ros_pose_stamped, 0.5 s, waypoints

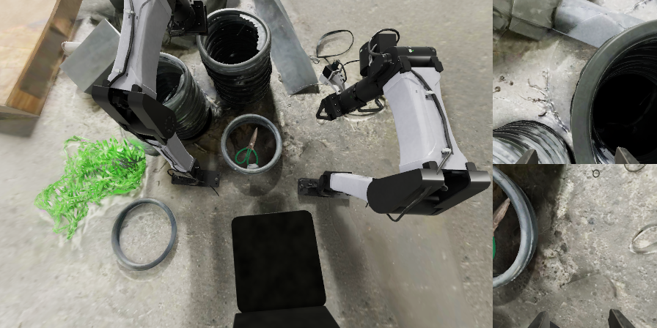R 231 -198 190, 9 29 -95, 50 -84 -21, 47. L 435 241 288, 55 11 -83, 13 -99 -4, 60. Camera -72 14 717, 20 6 -98, 9 -100 -4
right_pose: {position: {x: 0.2314, y: -0.1982, z: 0.1897}, orientation: {x: -0.956, y: -0.248, z: -0.083, w: 0.132}}
right_gripper: {position: 0.0469}
left_pose: {position: {x: 0.4350, y: 0.2407, z: 0.2878}, orientation: {x: -0.955, y: -0.058, z: -0.288, w: 0.039}}
left_gripper: {position: 0.0600}

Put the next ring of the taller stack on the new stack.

right_pose: {position: {x: 0.2314, y: -0.1981, z: 0.1897}, orientation: {x: -0.956, y: -0.249, z: -0.087, w: 0.129}}
right_gripper: {position: 0.0478}
left_pose: {position: {x: 0.4655, y: 0.2374, z: 0.2818}, orientation: {x: -0.958, y: -0.038, z: -0.283, w: 0.017}}
left_gripper: {position: 0.0601}
